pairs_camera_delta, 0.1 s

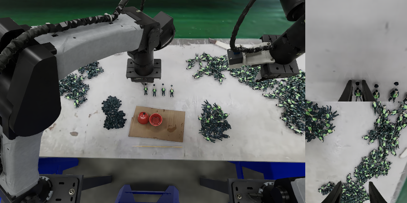R 282 -80 481, -3 31 95, 0 -95 31, 43. L -24 -66 600, 1 37 93, 100 2 -2, 17. Camera 548, -2 -36 -93

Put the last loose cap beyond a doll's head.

R: position x=+0 y=+0 z=+0 rotation rx=+0.0 ry=-0.1 rz=+0.0 grip=-1 | L: position x=+2 y=-4 z=-6 rotation rx=+0.7 ry=+0.8 rz=-0.3 grip=+3
